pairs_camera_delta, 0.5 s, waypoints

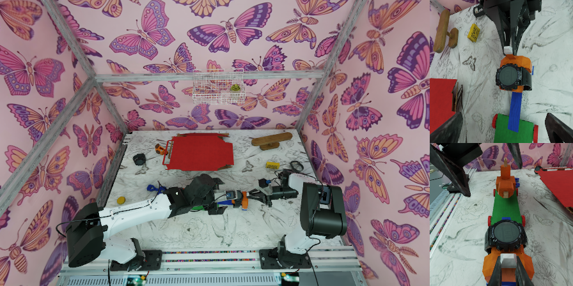R 154 233 818, -95 17 28, 5 -77 64, 15. L 37 219 770, 68 13 72, 10 96 -27, 91. Camera 906, -1 -63 -77

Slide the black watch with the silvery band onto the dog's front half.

R: rotation rx=+0.1 ry=-0.1 rz=+0.1 grip=-1 | L: position x=-155 y=-54 z=-22 rotation rx=-1.7 ry=-13.6 rz=-25.4 grip=+1
